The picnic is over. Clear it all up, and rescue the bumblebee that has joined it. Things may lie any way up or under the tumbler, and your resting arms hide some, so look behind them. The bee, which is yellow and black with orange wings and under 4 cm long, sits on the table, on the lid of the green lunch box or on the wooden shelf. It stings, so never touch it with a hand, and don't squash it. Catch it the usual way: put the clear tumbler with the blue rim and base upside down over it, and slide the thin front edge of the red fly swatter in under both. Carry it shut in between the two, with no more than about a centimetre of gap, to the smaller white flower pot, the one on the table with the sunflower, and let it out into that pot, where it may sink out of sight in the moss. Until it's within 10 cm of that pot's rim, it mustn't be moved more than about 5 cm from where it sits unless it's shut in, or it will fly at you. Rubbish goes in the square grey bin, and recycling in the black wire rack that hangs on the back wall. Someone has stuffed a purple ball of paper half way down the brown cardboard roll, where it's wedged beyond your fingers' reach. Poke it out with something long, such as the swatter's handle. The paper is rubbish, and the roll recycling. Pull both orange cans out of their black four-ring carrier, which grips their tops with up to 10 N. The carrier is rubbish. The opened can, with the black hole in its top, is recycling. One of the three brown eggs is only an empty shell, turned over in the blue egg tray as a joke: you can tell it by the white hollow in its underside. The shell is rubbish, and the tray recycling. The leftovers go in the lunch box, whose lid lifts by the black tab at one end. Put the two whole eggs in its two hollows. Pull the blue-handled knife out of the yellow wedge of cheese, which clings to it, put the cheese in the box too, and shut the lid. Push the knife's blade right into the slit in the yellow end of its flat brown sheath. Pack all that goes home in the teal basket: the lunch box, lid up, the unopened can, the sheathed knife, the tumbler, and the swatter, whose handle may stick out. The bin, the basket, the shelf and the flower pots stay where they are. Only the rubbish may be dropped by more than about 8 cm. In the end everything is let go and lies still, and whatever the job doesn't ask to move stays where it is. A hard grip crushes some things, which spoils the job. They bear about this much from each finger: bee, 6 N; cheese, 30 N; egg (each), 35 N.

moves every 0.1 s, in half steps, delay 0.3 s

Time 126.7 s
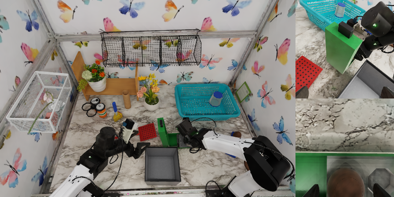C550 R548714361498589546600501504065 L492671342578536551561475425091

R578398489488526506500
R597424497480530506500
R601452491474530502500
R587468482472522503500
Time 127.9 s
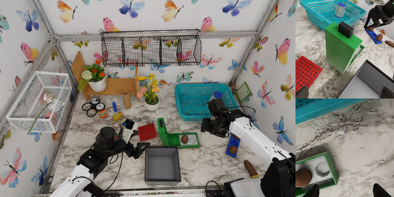C550 R579690364504594533594508468065 L492671342578536551561475425091

R581496501479522507500
R576504499477520507500
R573510498477518507500
R574516500478518509500
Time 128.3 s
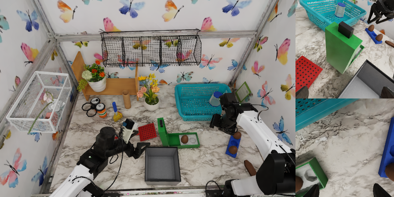C550 R591689365504597525589507456065 L492671342578536551561475425091

R574520500478518509500
R568520501480518510500
R546516497484512508500
R536514495486508507500
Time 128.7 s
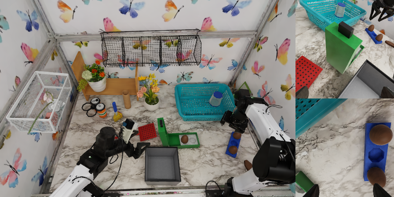C550 R605691367504599515581505442065 L492671342578536551561475425091

R529512496488506506500
R529514499488506506500
R527514495488506506500
R520512494489506506500
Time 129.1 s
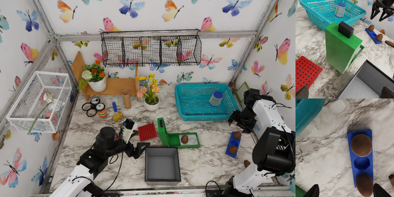C550 R615694368502600509575504434065 L492671342578536551561475425091

R512508494491504505500
R511506494491502505500
R511506494491502505500
R511508494491504505500
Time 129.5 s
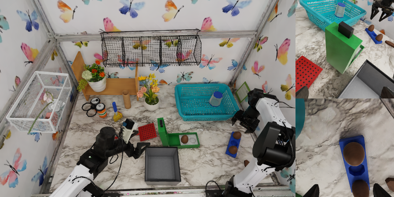C550 R621696369501600505571503430065 L492671342578536551561475425091

R510508493489504506500
R504506491491502505500
R501504493493500504500
R495502491493498504500
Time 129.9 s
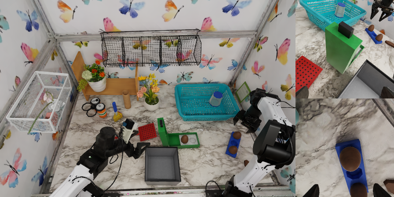C550 R623697370501600504569502428065 L492671342578536551561475425091

R495502491493498504500
R495502491493498504500
R494502489493498504500
R495502491495498503500
R496500493
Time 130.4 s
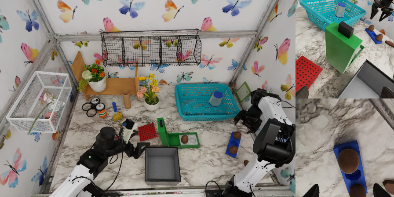C550 R624697370500600503569502427065 L492671342578536551561475425091

hold
hold
hold
hold
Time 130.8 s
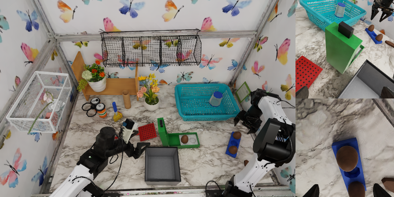C550 R624697369499600500569501428065 L492671342578536551561475425091

R502530499
R504552498500502500500
R504568495
R504560498
R505550504
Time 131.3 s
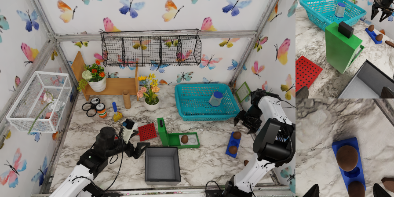C550 R624698369499600500569501428065 L492671342578536551561475425091

R504542507506500499500
R502540504
R500536500
R500532500
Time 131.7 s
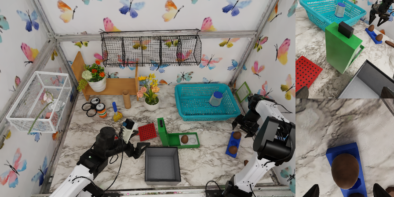C550 R624707368499600499569500427065 L492671342578536551561475425091

R499530498
R499530498
R498530496
R498528496
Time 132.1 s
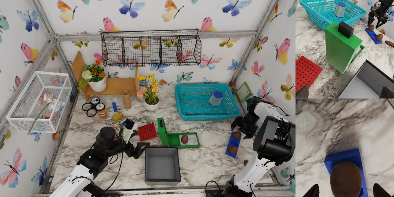C550 R624710368498600500569501427065 L492671342578536551561475425091

R498522496
R497516495
R497514495
R496512493
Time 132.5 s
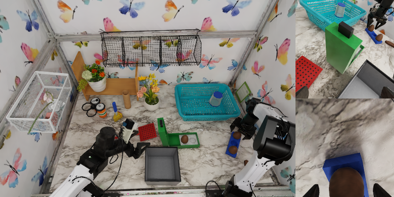C550 R624713368499600501569501427065 L492671342578536551561475425091

R496512493
R496512493
R497510495
R499504498
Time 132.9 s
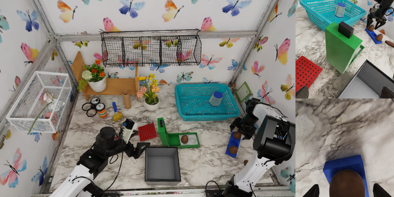C550 R625714368499600501569502427065 L492671342578536551561475425091

hold
hold
R499500498499502498495
R499500498497502499495
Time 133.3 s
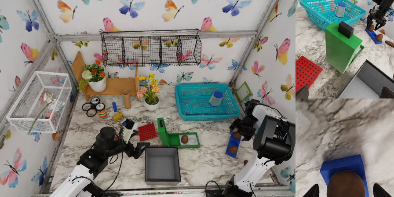C550 R624715368499600501569501427065 L492671342578536551561475425091

R499500498497502499492
R500500500500502500492
R500500500500502500492
R500500500500502500492
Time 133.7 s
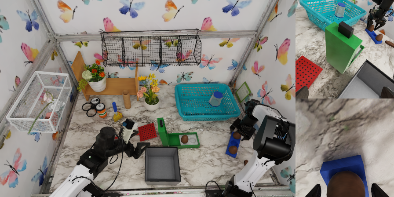C550 R624715368499600501569501427058 L492671342578536551561475425091

R500500500500502500492
R500500500500500500492
R500500500500500500492
R500500500500500500492
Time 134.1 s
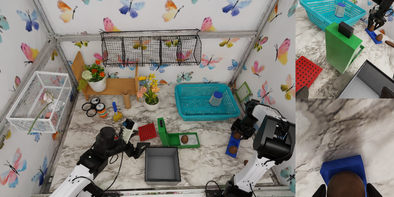C550 R624715368499600501568501427047 L492671342578536551561475425091

R500500500500500500492
R500500500500500500495
R500500500500500500495
R497452504503500501506
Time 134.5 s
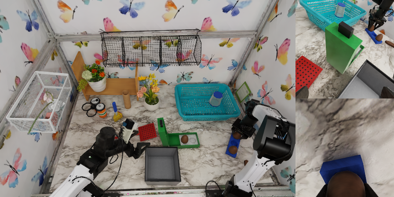C550 R624715368499600501568501427041 L492671342578536551561475425091

R495408507
R472390510510492511500
R445390511515486521500
R412424491514482536500
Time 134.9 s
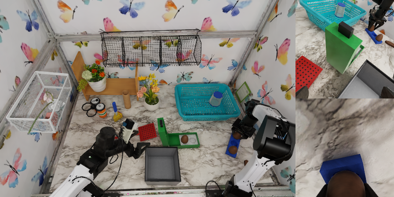C550 R624714368498600500568501427041 L492671342578536551561475425091

R395450484512478545500
R418468489511482535500
R417468491514482536500
R413462498517482538500
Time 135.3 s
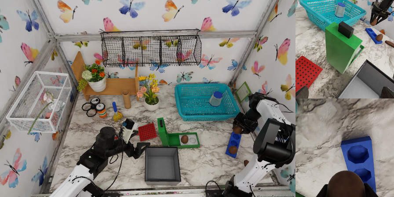C550 R618701369488599505570512429041 L492671342578536551561475425091

R401454504525480544500
R395450507527480547500
R395448511532478549500
R396448517535478550500
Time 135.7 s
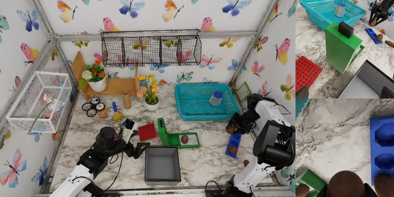C550 R606699368468594508570529435041 L492671342578536551561475425091

R396448516535478550500
R394444517535478550500
R397442515534480548500
R407444512533482546500
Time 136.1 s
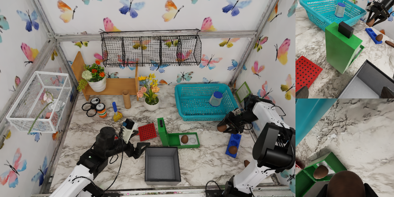C550 R593695369449585513566548442041 L492671342578536551561475425091

R424448510529486539500
R435452509526488534500
R444454509525490530500
R450456508523490527500
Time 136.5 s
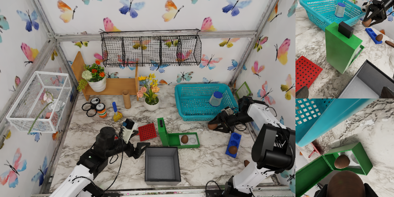C550 R580691370432571516557566452041 L492671342578536551561475425091

R456458507521492523500
R462462504519494519500
R465464502516494519500
R470466502515496515500
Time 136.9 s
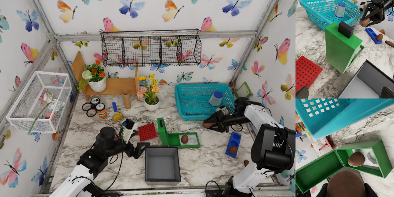C550 R573688371422560518549576458041 L492671342578536551561475425091

R481470503513496511500
R490478503508498507500
R495480503507498505500
R494480501507498505500
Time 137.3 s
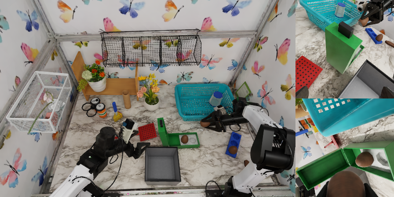C550 R570687372419556518546579460041 L492671342578536551561475425091

R494480501507498505500
R494480501507498505500
R494480501507498505500
R494480501507498505500
R496480502507498505500
R496482502508498503500
R498484501508498503500
R499488503507500501500
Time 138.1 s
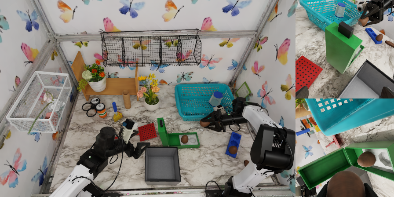C550 R570687372418555518545580460041 L492671342578536551561475425091

R499492503
R502496504
hold
R502502504
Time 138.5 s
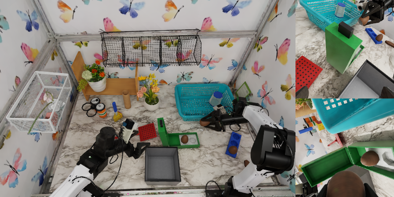C550 R569684371417553519544582463041 L492671342578536551561475425091

hold
hold
hold
hold
hold
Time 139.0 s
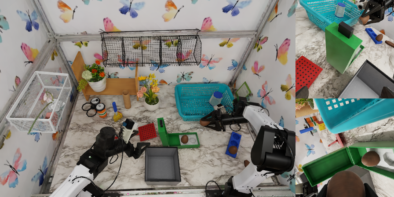C550 R569684372417553520544582464041 L492671342578536551561475425091

hold
R478502480501498497500
R455504460503498496500
R436506441503496494500
R429506436503496494500
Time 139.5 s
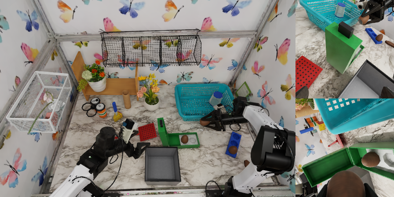C550 R569684372417553520544582464041 L492671342578536551561475425091

R435510444503500494500
R441516452503502494500
R442516453503504494500
R441516456503504494500
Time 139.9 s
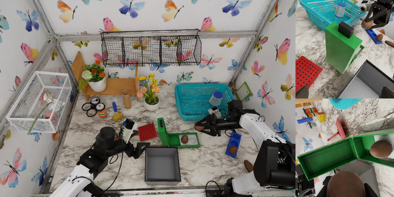C550 R559682362417552519546583470041 L492671342578536551561475425091

R442514458504504495500
R441514460504506495500
R442514462506506495500
R441512465506508495500
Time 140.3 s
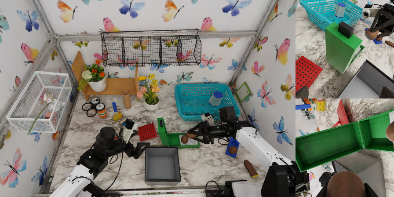C550 R546682350417552517548584475041 L492671342578536551561475425091

R443510469506510495500
R441510469507512496500
R442510471507512496500
R443510473509512495500
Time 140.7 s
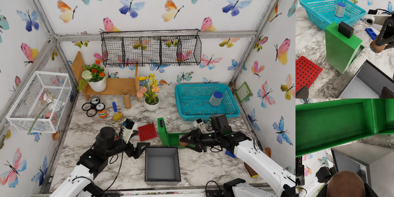C550 R536682341416553515549585479041 L492671342578536551561475425091

R442506476510514497500
R442506476510514497500
R463506494509518500500
R466502504509518500500
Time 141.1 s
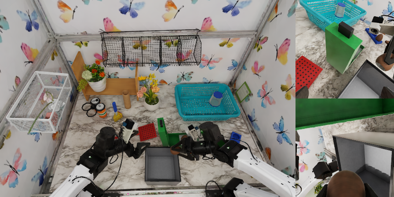C550 R526682331416553513551584484041 L492671342578536551561475425091

R468502508509518500500
R463502499509512500500
R465500502509512500500
R474498511509514500500
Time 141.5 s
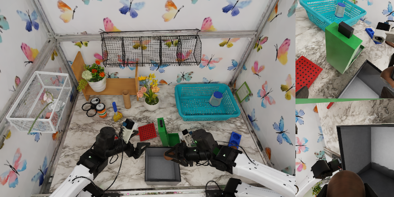C550 R519682325417554515552584486041 L492671342578536551561475425091

R481502515510512502500
R485504515508510503500
R487508514508508503500
R489516510507506501500
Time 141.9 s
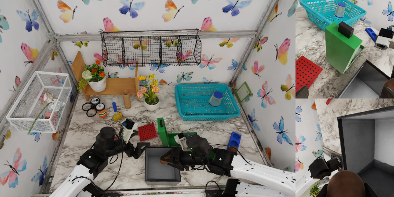C550 R514683322418555515553583487041 L492671342578536551561475425091

R492522506506506499500
R494528505505506497500
R495524507505506497500
R497518511504508498500
